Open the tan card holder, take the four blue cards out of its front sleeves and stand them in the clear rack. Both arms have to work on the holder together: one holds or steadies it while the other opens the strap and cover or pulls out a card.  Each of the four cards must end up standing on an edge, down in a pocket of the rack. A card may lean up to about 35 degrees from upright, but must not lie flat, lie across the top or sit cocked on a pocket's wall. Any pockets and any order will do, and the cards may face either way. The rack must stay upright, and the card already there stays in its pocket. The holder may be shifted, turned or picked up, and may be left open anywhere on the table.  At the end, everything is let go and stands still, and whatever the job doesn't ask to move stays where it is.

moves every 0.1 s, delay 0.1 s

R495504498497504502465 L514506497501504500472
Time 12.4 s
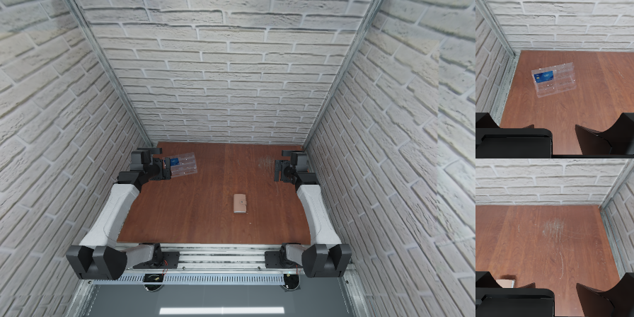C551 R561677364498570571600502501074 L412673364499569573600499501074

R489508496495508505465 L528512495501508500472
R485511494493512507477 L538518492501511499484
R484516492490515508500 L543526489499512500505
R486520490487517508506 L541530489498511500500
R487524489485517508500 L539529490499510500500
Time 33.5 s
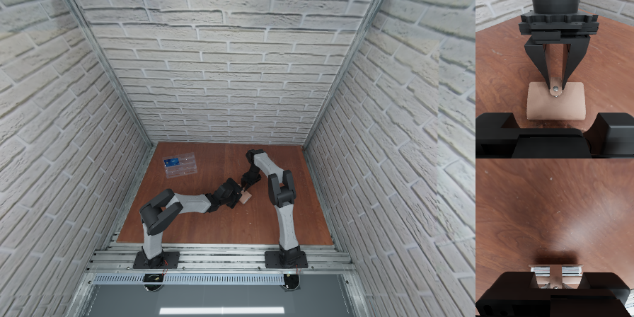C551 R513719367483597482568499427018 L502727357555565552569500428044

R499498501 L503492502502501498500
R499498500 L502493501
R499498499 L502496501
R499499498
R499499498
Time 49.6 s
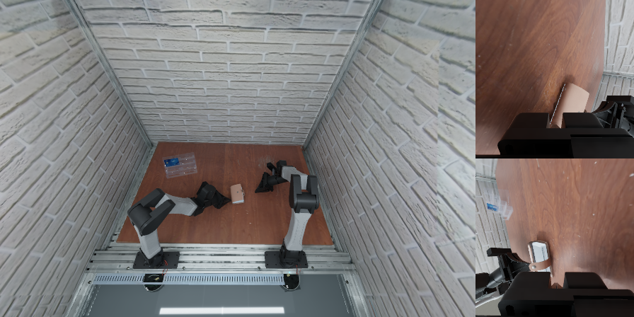C551 R530719363424564508564577494000 L496724355557562554544422543000

R499503493 L518511498499502501500
R499503495 L518513495498502501500
R498503498 L517514494498502501500
R499503499 L516515493498502502500
R499502499 L516516492498503502500
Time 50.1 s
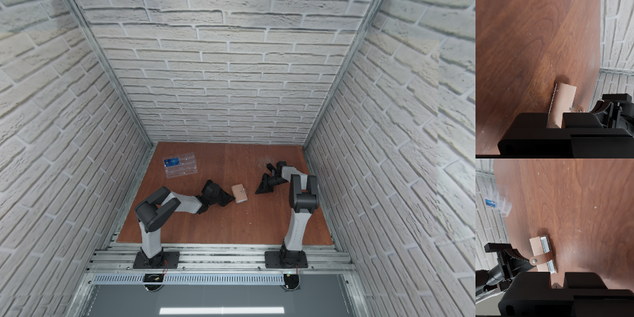C551 R530719361424564506564576494000 L503723357560559554544419540000

L511517492497502503500
L510518491497502503500
L508519490496502504500
L509520490496502504500
L509520489496502504500
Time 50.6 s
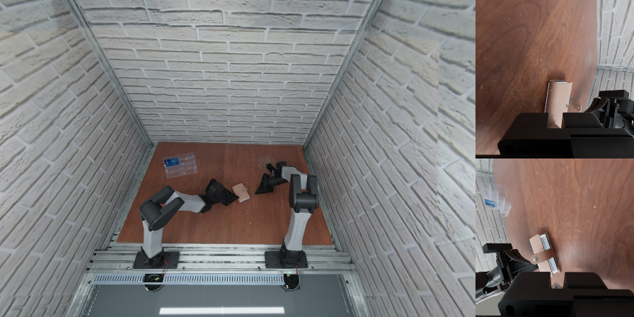C551 R530720361424564506564576494000 L508722358563557553543418538000

L508521489496502504500
L507522489496502504500
L506522489496502505500
L503523488496501505500
L501523487495501505500
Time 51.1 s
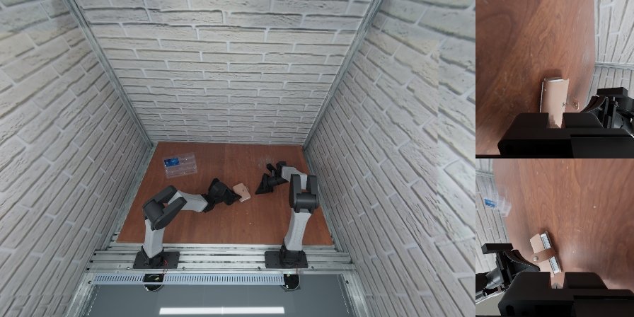C551 R530720361424564506564576494000 L511722358564556553542417536000

L499523487495501505500
L499523488495501505500
L499523488495501505500
L499523487495501505500
L498523488495501506500
L496523488495500506500
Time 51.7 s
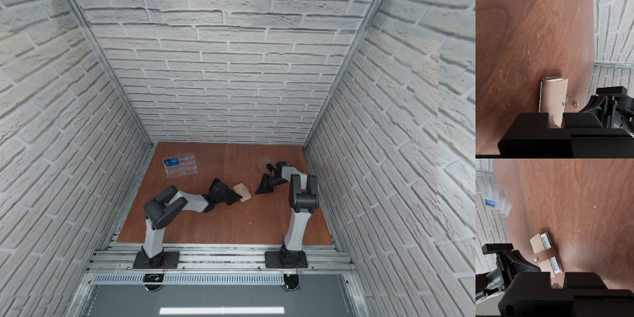C551 R530720361424564506564576493000 L512722358565555553542416536000

L495523489495500506500
L494523489495500506500
L493522490495500506500
L492522490495501507500
L492522490495501507500
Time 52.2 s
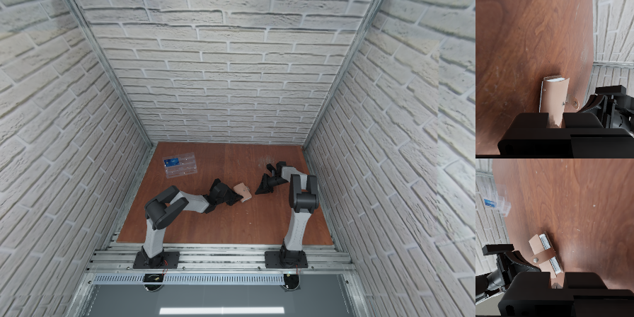C551 R530720361424564506564576493000 L513722358565554553541416535000

L492522490494501507500
L492522490494501507500
L492522490495501507500
L500500500500500500500
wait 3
L500495500501500499500
L501489500
L501483501503500497500
L502477501504500496500
L503472501504500495500
L503466502505500495500
R500506499501504504500 L496466510505508495500
R500511498501508508500 L488465519505515495500
R499514498502511512500 L483465527505521494500
R499509504504512515500 L479464534505524494500
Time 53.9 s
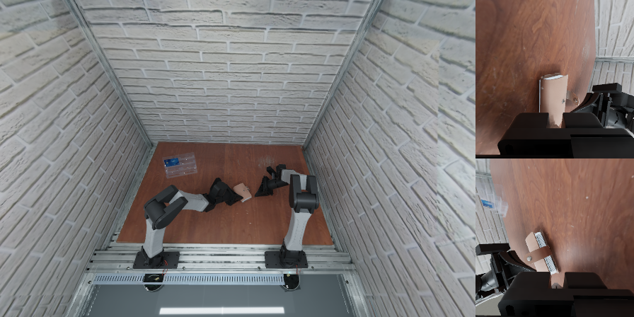C551 R530725357422562507561578487000 L510721359569556547545417533000

R499500512507509512500 L482467533505526494500
R498493515508505509500 L486476524504530495500
R497490514508502506500 L487482518502531496500
R497490509505501505500 L486485516501531497500
R498491505503501504500 L485487516502527496500
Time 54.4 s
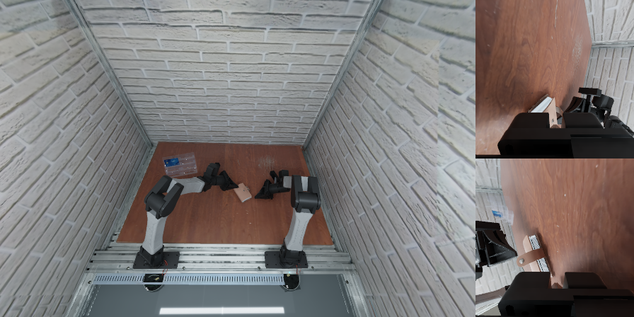C551 R530727360419556516554583486000 L505717374580554525551416518000

R498491504502500504500 L486489515502523496500
R499492503502500503500 L486490511502519496500
R500494502 L488492509502515496500
R501496502 L489490509503512496500
R501497502 L490488511503509495500
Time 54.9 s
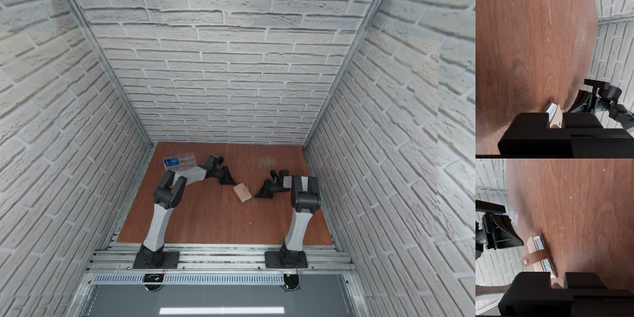C551 R530726360417553517551585487000 L503721377584555505554416509000

R500497502 L491486514504508495500
R500498501 L491485516505506495500
R500498501 L490486518505505495500
L490488518505504495500
L490488518505503496500
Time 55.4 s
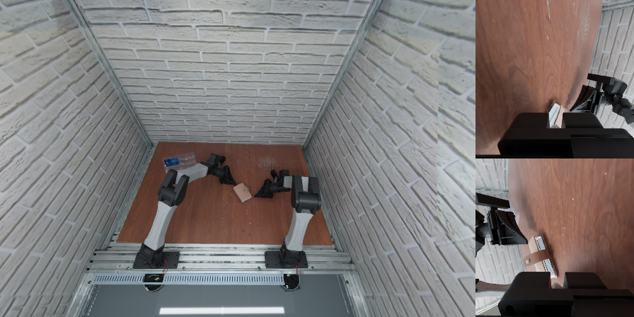C551 R530725360417553518551585487000 L503722378584553496554416505000

L490488516505501496500
L491484514505500496500
L492481514506500495500
L493479515506500494500
L494479516506499494500
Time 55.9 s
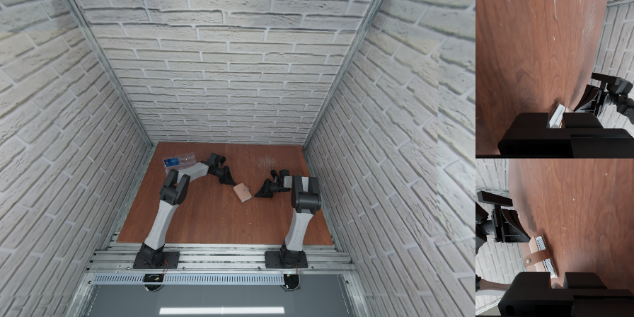C551 R530725360417553518551585487000 L502723379584554494555416505000

L495480514506499495500
L497484510505499496500
L501486506505500497500
L504487504505501497500
L504488503505501498500
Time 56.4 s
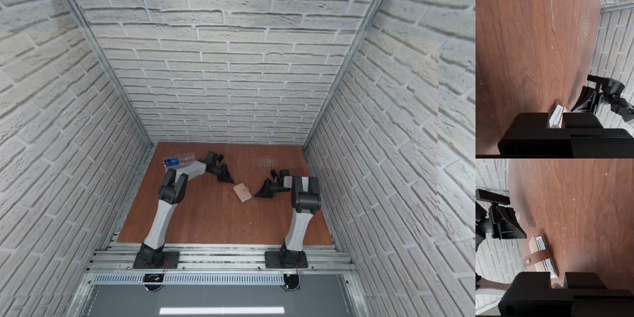C551 R530725360417553518551585487000 L499722382585552496552415505000

L504489503504500498500
L503490503504500499500
L502490502503500499500
L501493501
L500497500
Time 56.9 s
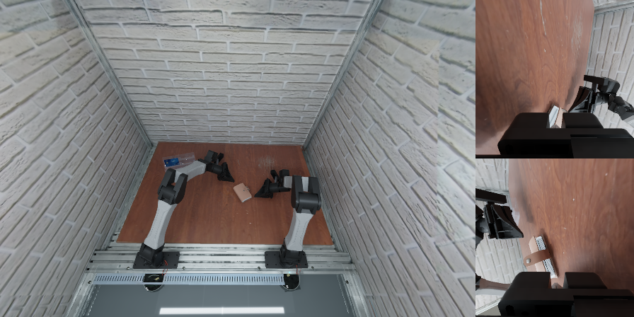C551 R530725360417553518551585487000 L500719383586550498550414501000

hold
L499503499
L499503499
L499503499
L500503499
L500503499
L499503499
L499503499
L499503499
R496501496499499500500 L500503499
R492501491498497500500 L500503499
R488501490499496500500 L500503499
R485501489499495500500 L499503499
R484501489499494500500 L499503500
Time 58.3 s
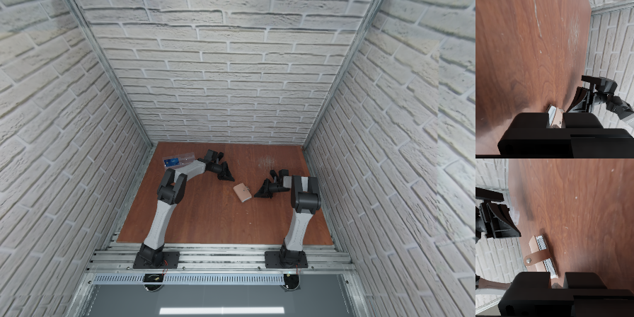C551 R528725359416553515552585489000 L500718383586550499550414500000

R485502491499495500500 L499503500
R488502495499496500500 L499503499
R489502498500496500500 L500503499
R493502499 L500503499
R495502501 L499503499
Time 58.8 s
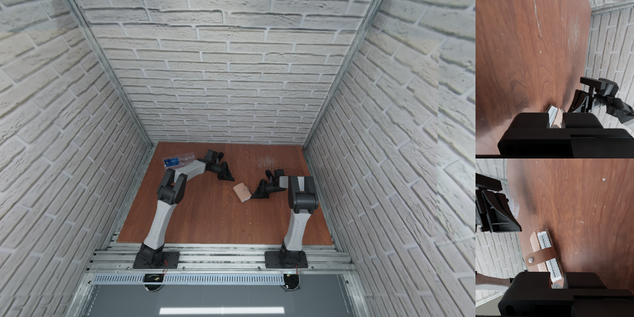C551 R523725357416553511552585492000 L500718383586550499550414500000

R497498502501499500500 L499503499
R497494503502499500500 L499503499
R495490505504498500500 L500503499
R492487506506497500500 L500502499
R489484508507496500500 L500502499
R487483510508495500500 L499502500
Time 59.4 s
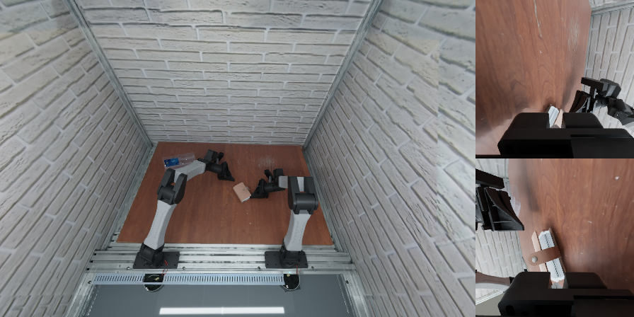C551 R522723358416553511552585495000 L500718383586550499550414500000

R486485510507495500500 L499502500
R487487508506496500500 L499502500
R489490506505496500500
R491492505504497500500 L500502500
R491493505504497500500
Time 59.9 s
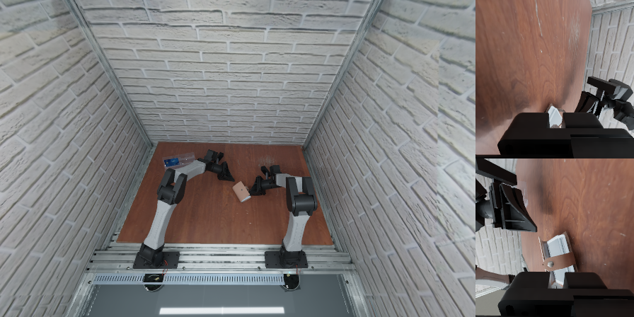C551 R518720360415552510552585503000 L500718383586550498550414501000

R491493505503497500500
R490492504503497500500
R490493504503497500500
R493494503502498500500
R496495503
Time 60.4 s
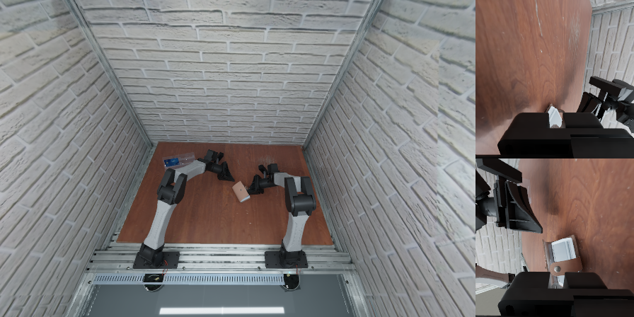C551 R515718360415552509552585506000 L500718383586550498550414501000

R497496503
R497496503
R497496503
R498496503
R499497502
hold
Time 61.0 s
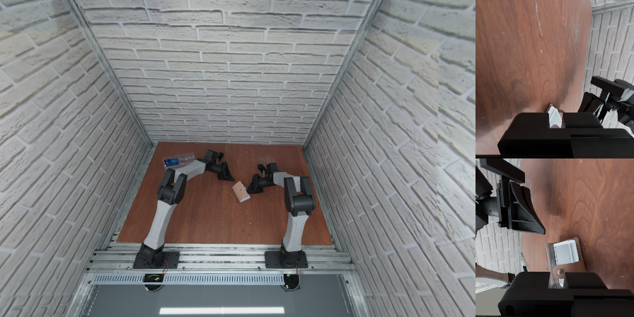C551 R515718361415551509552585508000 L500718383586550498550414501000

hold
hold
hold
hold
hold
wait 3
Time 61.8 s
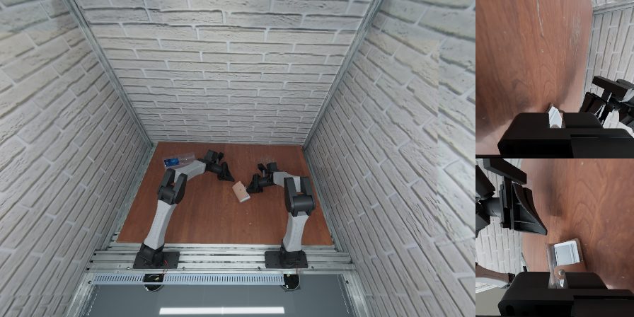C551 R515717361415551509552585508000 L500719383586551498551414501000

hold
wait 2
L505501499
L509502497500502500500
L512503497501503500500
L516504495501504499500
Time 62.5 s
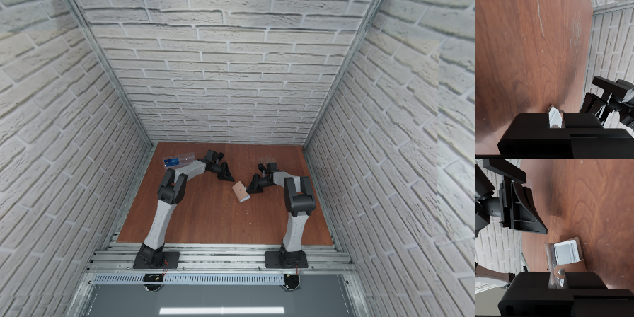C551 R515717361415551509552585508000 L500719384586551498551414501000

L517504491500504499500
L517503490500504500500
L515502492501503499500
L513500494501503499500
L512500495501503499500
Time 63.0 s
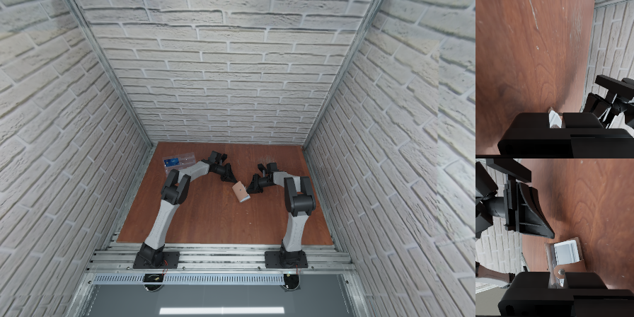C551 R515717361415551509552585508000 L505721381586551495551414499000

L513501496501503499500
L511501496
L509500495
L506500495
L505499496
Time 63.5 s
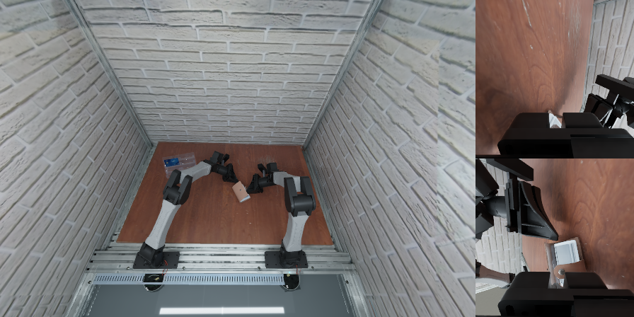C551 R515717361415551509552585508000 L507722381586550494550414497000

L504499496
L504499496
L504499496
L504499497
L502499498
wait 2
